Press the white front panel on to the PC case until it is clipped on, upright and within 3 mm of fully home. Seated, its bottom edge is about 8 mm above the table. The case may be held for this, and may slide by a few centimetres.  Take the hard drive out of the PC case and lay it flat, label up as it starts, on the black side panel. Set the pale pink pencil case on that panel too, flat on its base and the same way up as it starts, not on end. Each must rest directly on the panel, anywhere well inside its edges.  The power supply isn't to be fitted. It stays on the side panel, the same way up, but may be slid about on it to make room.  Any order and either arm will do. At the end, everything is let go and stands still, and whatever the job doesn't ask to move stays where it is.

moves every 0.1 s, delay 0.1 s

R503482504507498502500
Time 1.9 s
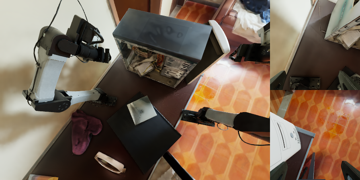C571 R613607324506589545598502482092 L441607335507589545599500484092

R505464508515496504500
R498447516522495506500
R487440520525493506500
R469442523525491505484
R458447524525491504484
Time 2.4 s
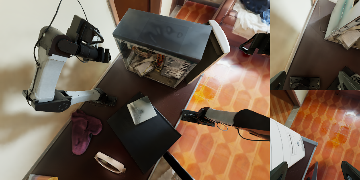C571 R614593328502579562599509486088 L441607335507589545599500484092

R451460520521490502492
R449470512517490500500
R454481506512492499500
R471491503506496499500
R480498504504499498500
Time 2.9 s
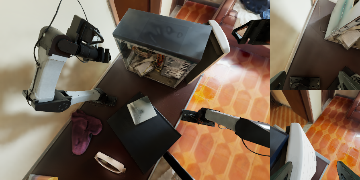C571 R594580336489561578599510506077 L441607335507589545599500484092

R484500504504499496500
R483500503504499496500
R487497501504500496500
R490496500504500496500
R493496499504500497500
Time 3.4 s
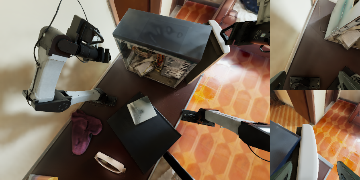C571 R586582339488560579599506511077 L441607335507589545599500484092

R493496499503500497500
R493496499503500498500
R492495499504500498500
R493496500504500498500
R496496498503501499500
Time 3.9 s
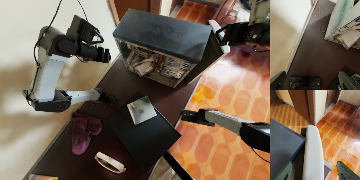C571 R583583340488559580599502514076 L441607335507589545599500484092

R499495497503501499500
R500494497503501500500
R500494497503501500500
R500494496503501500500
R500494496
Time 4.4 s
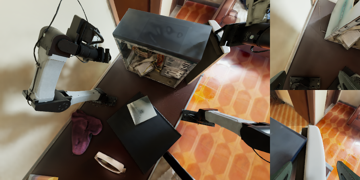C571 R582583340489559580599501513076 L441607335507589545599500484092

R499495497
R499496498
R500499500
hold
hold
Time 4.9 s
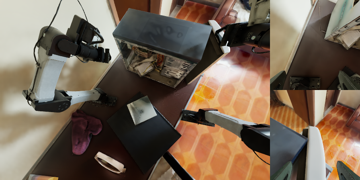C571 R582581339489557582599501513076 L441607335507589545599500484092

R500516500496500500500
R500531500493500500500
R500529500493500500500
R500522500496500500500
R500516500
R500512498
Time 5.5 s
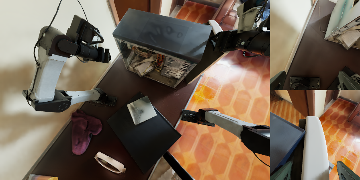C571 R582591339490562578599501512076 L441607335507589545599500484092

R500506498
hold
hold
R500501499500500500460
R500501499500500500460
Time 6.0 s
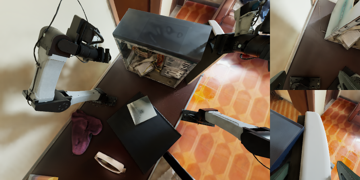C571 R582593339490562578599501512066 L441607335507589545599500484092

R500501499499500500460
R499501500499499500463
R499501500499499500464
R499501500499499500464
R499501500499499500464
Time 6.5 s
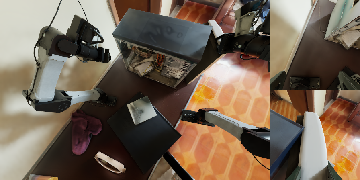C571 R582593339490562578599501512037 L441607335507589544599500484092

R500493500
R500486500
R503484492500507500490
R506484485502513500490
R508485477503519500490
R513485471504524500490
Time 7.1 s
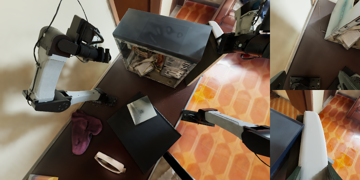C571 R582592336494565576600501507037 L441607335507589544599500484092

R510485473505527499490
R507486478506530499490
R501485484506530499490
R497485489507530500490
R502485498508524501490
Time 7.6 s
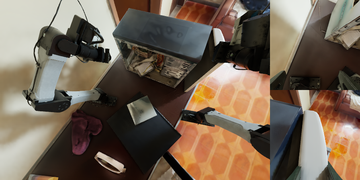C571 R578592325514568573599497484036 L441607335507589544599500484092

R502486501510523501490
R502486499509521500490
R499485500509519500490
R503485502509515500490
R506485503509511501490
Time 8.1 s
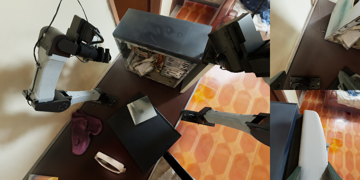C571 R574592323529567568593496464036 L441607335507589544599500484092

R508488503508507500490
R507491504508505499490
R507493504507504499490
R507496503507504498490
R508498501506504498490
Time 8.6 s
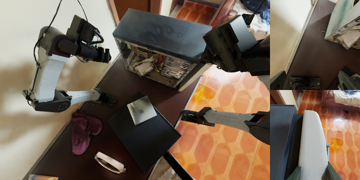C571 R574592324531566569592499460036 L441607335507589544599500484092

R508500501505503498490
R506499501504503498490
R505499502503503498490
R504499503503503498490
R504499503503503498490
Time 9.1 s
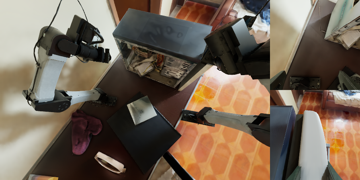C571 R575593323531564570591500459036 L441607335507589544599500484092

R504499503503503498490
R504499503503503498490
R504499502502502498490
R503499502
R503499501
R503499501
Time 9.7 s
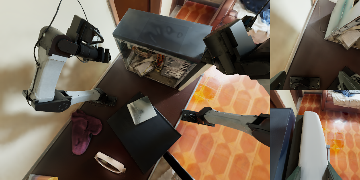C571 R576593324533563571591501458036 L441607335507589544599500484092

R502499500
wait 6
R501499500500500499514
R501499500500500499514
R501499500500500499512
R498501500
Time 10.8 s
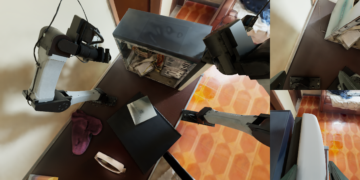C571 R577592324535561571590499456049 L441607335507589544599500484092

R497502500
R496502499
R496490500501499501500
R497479500503499500500
R499467500505499501500
R502461499506498501500
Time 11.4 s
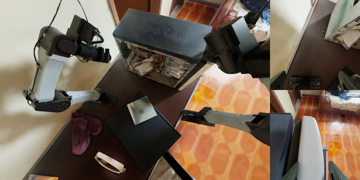C571 R577589324535560571590498457049 L441607335507589544599500484092

R516469494505493504500
R528479489503489507500
R525489487501488506500
R522499481499482502500
R519509484497479499500
